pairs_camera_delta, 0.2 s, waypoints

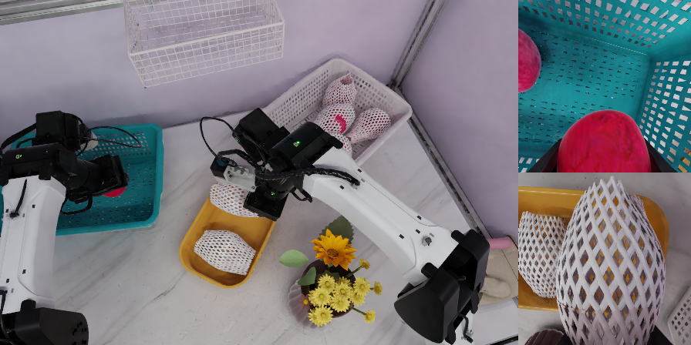R 3 60 678, -24 39 89, 35 -82 46, 48. L -328 23 735, 3 14 99, 94 -34 2, 68. Camera 759, 0 -48 -88

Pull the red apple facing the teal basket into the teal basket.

R: position x=-11 y=+11 z=+14 rotation rx=+3.0 ry=+3.1 rz=+1.1 grip=-11 | L: position x=-4 y=-10 z=+25 rotation rx=+4.5 ry=-0.9 rz=+0.5 grip=-11
